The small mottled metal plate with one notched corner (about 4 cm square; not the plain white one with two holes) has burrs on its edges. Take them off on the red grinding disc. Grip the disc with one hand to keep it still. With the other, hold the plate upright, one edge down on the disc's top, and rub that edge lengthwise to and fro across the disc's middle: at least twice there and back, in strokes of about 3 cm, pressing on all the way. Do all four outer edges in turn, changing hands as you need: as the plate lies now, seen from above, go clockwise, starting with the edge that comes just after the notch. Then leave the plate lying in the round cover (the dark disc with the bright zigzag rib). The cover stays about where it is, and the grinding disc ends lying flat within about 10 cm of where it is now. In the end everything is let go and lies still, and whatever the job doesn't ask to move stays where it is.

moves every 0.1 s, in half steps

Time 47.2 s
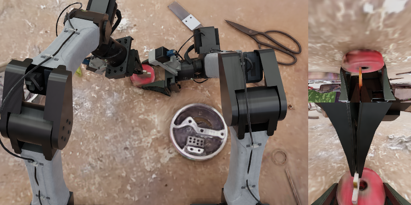C570 R497711344404528500500502600068 L497704343556582495511498599004

L498500504496492504497
L456504508494490508497
L441506513496492508497
L435506522498494506497
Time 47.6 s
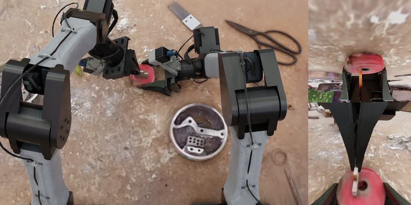C570 R497711344404528500500502600068 L493704343556583495508501600004

L447508521502498506497
L457510518
L508496504502504498497
L548482493504506492497
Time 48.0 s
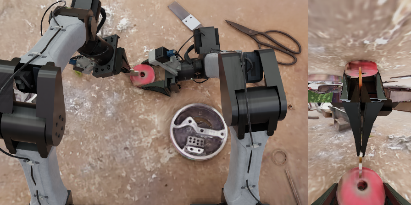C570 R497711344404528500500502600068 L488704344555584496507500600004

L559486491502504494497
L563492486498502494497
L550492493496498496497
L542494500496496498497
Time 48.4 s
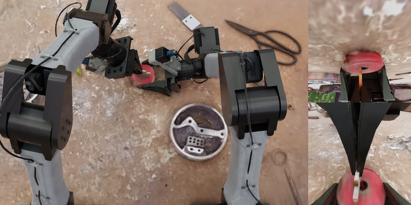C570 R497712344404528500500502600068 L496704343556583495511498599004

L500498504494494502497
L459502508494490508497
L443504517496492506497
L439506525500494506497
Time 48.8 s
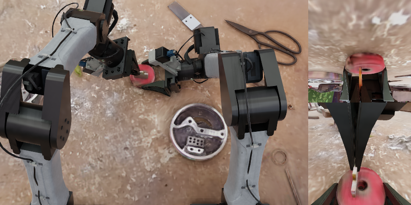C570 R497712344404528500500502600068 L492704343555583495508501600004

L449508523
L461510518
L495468518508504494497
L523428521515504485497
